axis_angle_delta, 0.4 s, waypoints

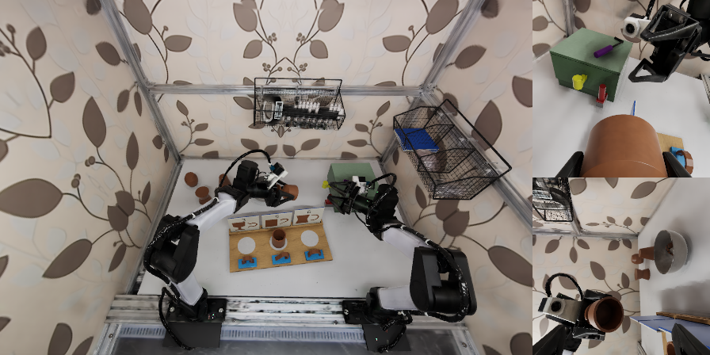R 363 -182 219, 57 81 -12, -2 -13 -99, 82. L 353 -15 231, 18 -92 -33, -95 -26 20, 57. Camera -124 55 898, 63 1 -77, 1 -100 -1

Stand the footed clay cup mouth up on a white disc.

right position: 1.8 -0.5 0.8; rotation: 0.99 0.03 0.14 10.1; gripper: 8.2
left position: 4.3 -6.5 3.2; rotation: -0.80 -0.57 -0.20 19.6; gripper: 5.1
